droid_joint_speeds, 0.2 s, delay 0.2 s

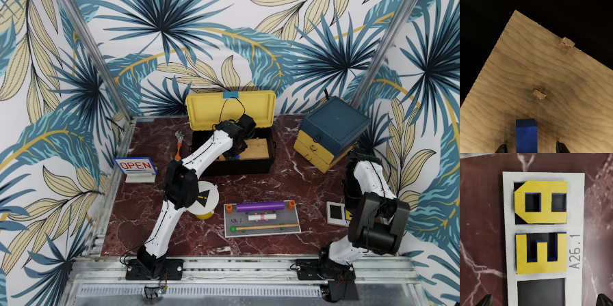R joints -19 88 61 -66 18 80, 214 -431 91, -17 -28 -95, -98 16 13, 72. L joints -37 137 131 -70 -16 -69, 446 24 106, 35 7 -93, 52 -84 13, 32. Camera -146 11 974, 56 2 -83, 0 -100 -2

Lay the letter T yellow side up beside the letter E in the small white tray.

[0.00, 0.00, 0.00, 0.00, 0.00, 0.00, 0.22, 0.01, -0.03, -0.07, 0.06, 0.01, 0.01, 0.73]
